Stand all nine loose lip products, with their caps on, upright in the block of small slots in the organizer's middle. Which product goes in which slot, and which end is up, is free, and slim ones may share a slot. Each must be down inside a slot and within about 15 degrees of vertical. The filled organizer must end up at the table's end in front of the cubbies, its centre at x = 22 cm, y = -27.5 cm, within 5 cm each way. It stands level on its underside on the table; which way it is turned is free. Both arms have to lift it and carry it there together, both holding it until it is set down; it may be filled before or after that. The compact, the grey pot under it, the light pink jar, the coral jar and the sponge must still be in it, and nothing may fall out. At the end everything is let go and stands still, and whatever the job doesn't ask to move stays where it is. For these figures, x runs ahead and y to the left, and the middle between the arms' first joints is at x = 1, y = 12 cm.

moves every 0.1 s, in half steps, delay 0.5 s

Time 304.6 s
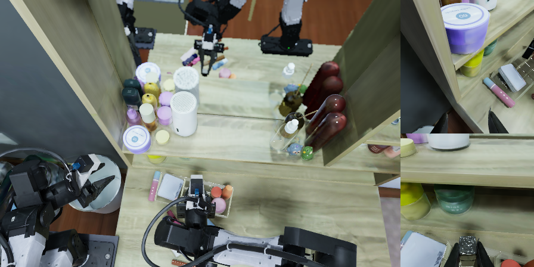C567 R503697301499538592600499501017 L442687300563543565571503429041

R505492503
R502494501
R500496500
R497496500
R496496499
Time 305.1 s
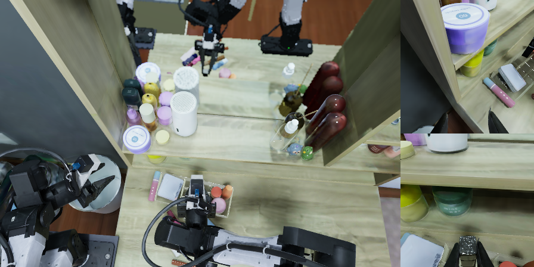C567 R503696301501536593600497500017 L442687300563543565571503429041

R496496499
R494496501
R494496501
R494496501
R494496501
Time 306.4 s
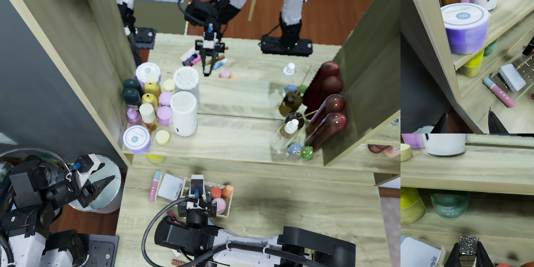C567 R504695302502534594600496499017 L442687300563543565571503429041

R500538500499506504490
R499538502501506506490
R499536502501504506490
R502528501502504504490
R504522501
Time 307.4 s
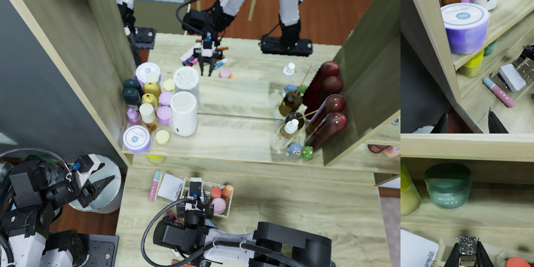C567 R503705302505536593600496496017 L442687300563543565571503429041

R507504500
R506504499
R506504499
R506504499
R504504498
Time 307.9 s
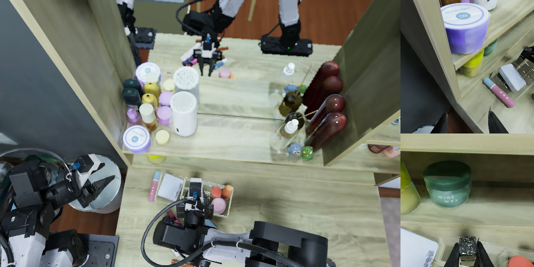C567 R503706302505535593600497496017 L442687300563543565571503429041

R504504498
R506504499
R504504498
R504502498
hold
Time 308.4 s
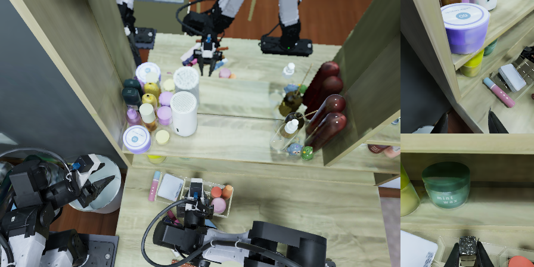C567 R503706302505535594600498495017 L442687300563543565571503429041

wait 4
R500500500500500500515 L485486514498496499500
R500500500500500500515 L469474527497494498500
R497482500501500506511 L447442548506494499500
R494466501502500511500 L436416563518496503500
R492444501505498511500 L452464544516500502500
R489422502506494509500 L474526516508502499500
R480410501500488493500 L495542497503504495500
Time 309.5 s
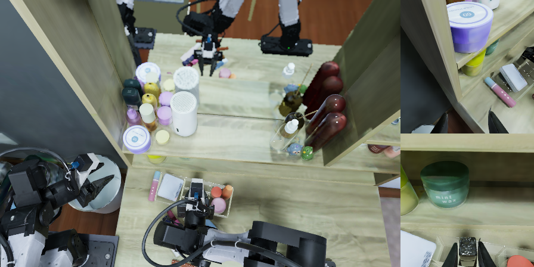C567 R504706302506535594600497495031 L440686302560545566574500432041

R472410498496484475500 L506534487499504494500
R433420497492474460500 L510516490501506496500
R399424497486466454500 L509510491502504497500
R397438486483456441500 L509510491501504496500
R404458474480450432500 L510510492501504496500
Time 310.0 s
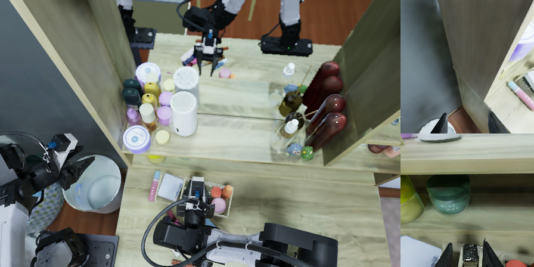C567 R504699302504534594600498496031 L429683311555544571578503437041

R417476466478444423500 L507508493
R419482465478444423500 L505504496
R422482465478442423500 L504502498
R423486463479440426500
R429488465479438426500
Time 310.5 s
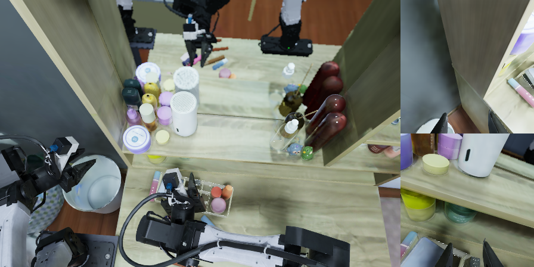C567 R492686302502540592591461515031 L429684310557543570577502437041

R434490466479438426500
R445494484477442428496
R456498501478446431500
R457502499478442431500
R455504495477438432500
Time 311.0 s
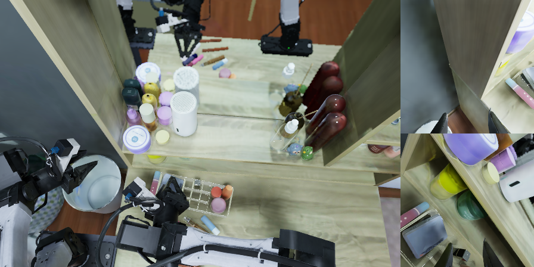C567 R480684296498552585550426546031 L430685310558542570577501436041

R452510488475434431500
R450512487474432433500
R453520491474430436500
R452524495473428437500
R456530501472426439500
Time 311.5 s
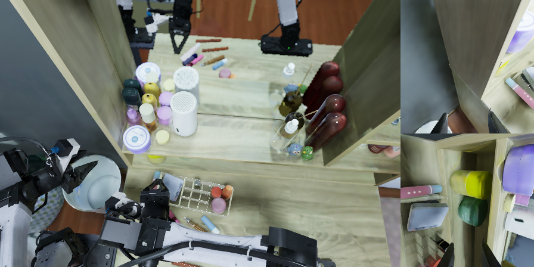C567 R473686295500563578492423563028 L430685310558542570577502436041

R453536504471424440500
R454544509470420442500
R455552515470418445500
R457558523473422452500
R459562530476426458500
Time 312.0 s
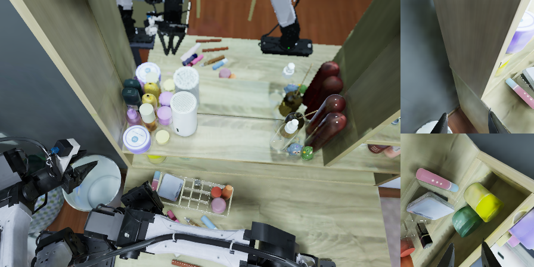C567 R467691293502573568438448558028 L430685310558542570577502436041

R484574523477448467500
R506584516478466475500
R505560503485480487500
R502542494487488491500
R494524491490490498500
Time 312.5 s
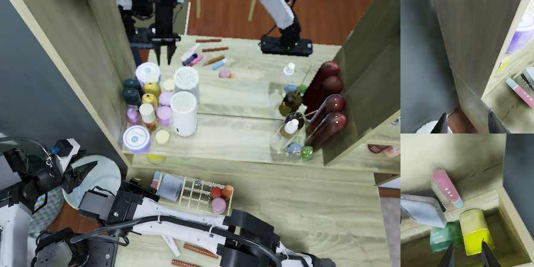C567 R463703297504582557406484529028 L430685310558542570577502436041

R490516490492494501500
R491514491492494501500
R491512491492496501500
R493512493492496501500
R495508494
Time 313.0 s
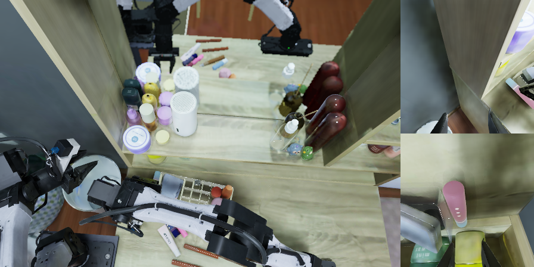C567 R465712300507584553402497518028 L430685310558542570577502436041

R497504498
hold
hold
hold
hold
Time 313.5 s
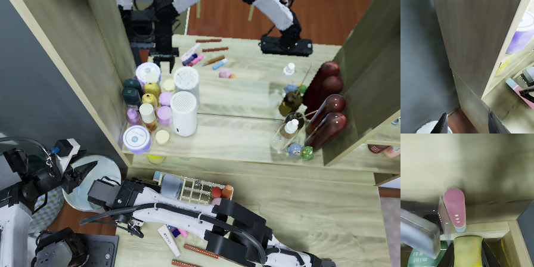C567 R465714298506586550401497516028 L430685310558542570577502436041

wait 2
R502508504501500498500
R503516507502500497500
R505522503
R508524503500500493500
R510518500500500493500
R512512501500500493500
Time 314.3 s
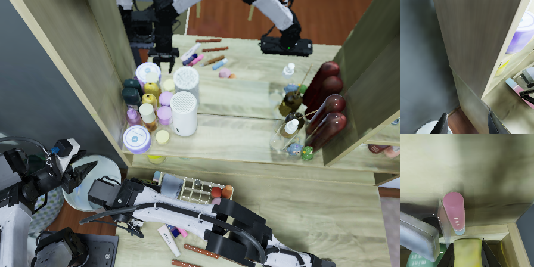C567 R464714298505587550401497516028 L430685310558542570577502436041

R516506499500502493500
R518504498499502492500
R521504498500502490500
R524504497500502490500
R518502498501502491500
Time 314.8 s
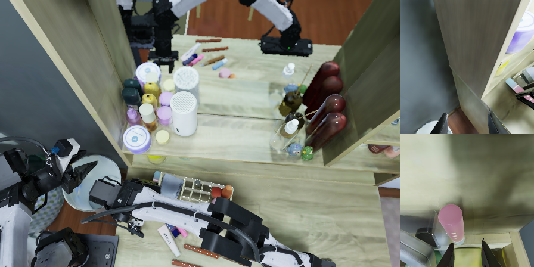C567 R464718299507587549401498516028 L430685310558542570577502436041

R518500498501502491500
R516500499500502493500
R513500499502502494500
R512500501
R512500501
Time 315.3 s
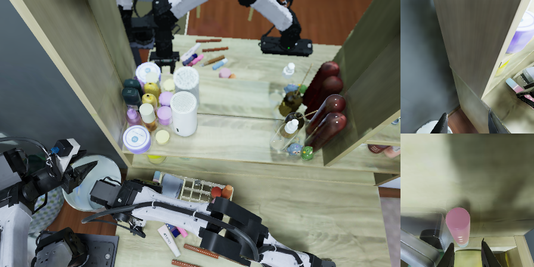C567 R466719299509587548401501516027 L430685310558542570577502436041

R509500501
R506500502
hold
hold
hold
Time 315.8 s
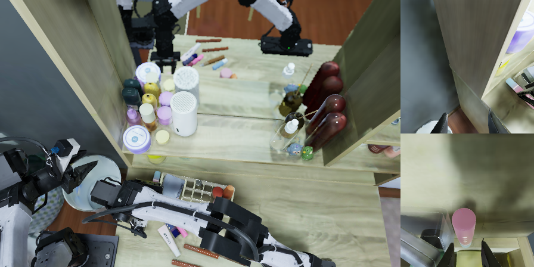C567 R467719298511587548401503516027 L430685310558542570577502436041

hold
hold
R496502488490498503500
R493506475482496505500
R489510463474496509500
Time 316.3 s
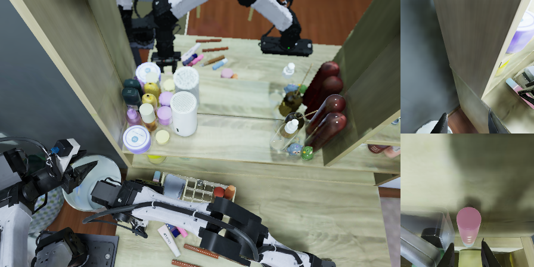C567 R468719298512587549402504517027 L430685310558542570577502436041

R483514454468496511500
R484520460471498509500
R487522469478498507500
R489518478484498506500
R492512484489498505500
R491506489492498504500
R492504490492498504500
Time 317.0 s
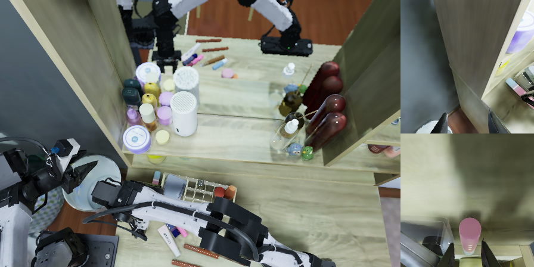C567 R467721294510591540401504516027 L430685310558542570577502436041

R492504490494498505500
R491504491494498505500
R496504492
R496500495
R497498498
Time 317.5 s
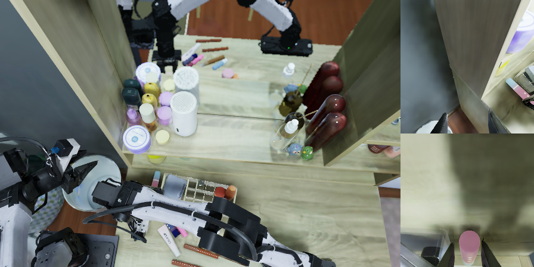C567 R467722293510593536401504516027 L430685310558542570577502436041

R497498498
R497498498
hold
hold
hold
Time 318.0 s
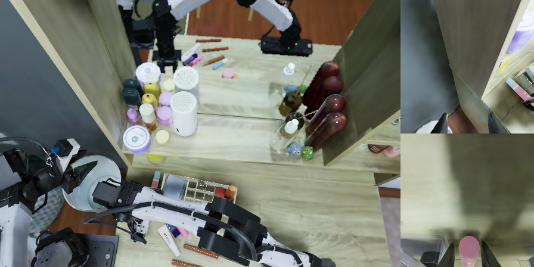C567 R467723292509594534401504515027 L430685310558542570577502436041

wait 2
R498498499500500500483
R498498499498500499483
R503496500500500497491
R500498500500500500492
R497472500502500504492
R496448502504500508490
R496426499506504512490
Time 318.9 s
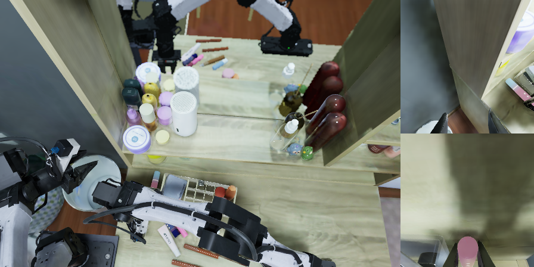C567 R466723292508594534401503515019 L430685310558542570577502436041

R494406498510508517490
R488384489520524531490
R485372477526540543490
R484372457528554551490
R484374450530562558490
R496386468528570564490
R506392487528576568490
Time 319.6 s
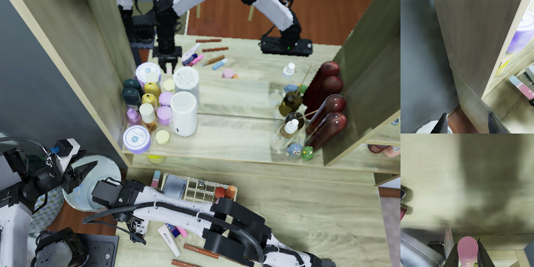C567 R466715291505594534402498518019 L430685310558542570577502436041

R517402507524580571490
R521406512521580574490
R524416514517578576490
R524420514516576578490
R528428520512574580490
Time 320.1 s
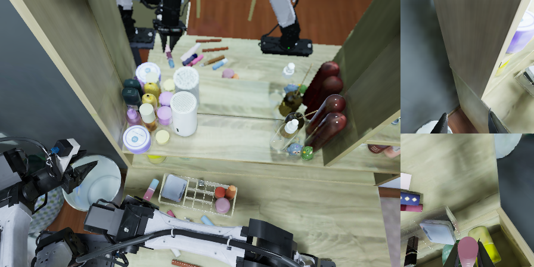C567 R463696281488588546418465545019 L430685310558542570577502436041

R531432522511572581490
R543438540508574582490
R554442555507576583490
R557448555506574585490
R559452549506572585490
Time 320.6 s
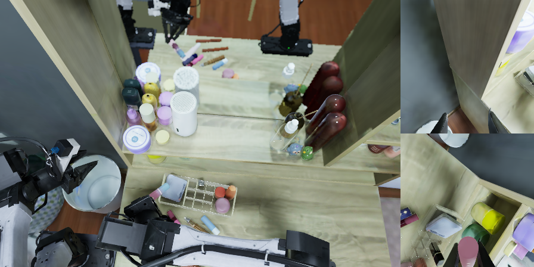C567 R466685283475576560466435568019 L430685310558542570577502436041

R558458539503568586490
R561462535502564587490
R567468537501562589490
R571474538501562589490
R577486540501560589490
